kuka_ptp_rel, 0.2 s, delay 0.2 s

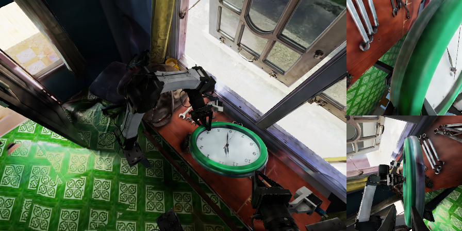R joints -12 81 96 -80 -50 30, 301 -162 340, 43 69 -58, -28 -51 -81, 22. L joints -2 115 88 -82 66 6, 325 67 171, -16 -91 -39, 18 -42 89, 30. Camera 79 -73 851, 21 35 -91, 86 -51 0

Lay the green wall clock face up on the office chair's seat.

R: PTP_REL {A1 0.09, A2 0.14, A3 0.43, A4 -0.19, A5 -0.48, A6 -0.04}
R: GRIP(22.2)
L: PTP_REL {A1 0.00, A2 -0.33, A3 -0.48, A4 0.65, A5 0.11, A6 -0.55}
L: GRIP(0.0)
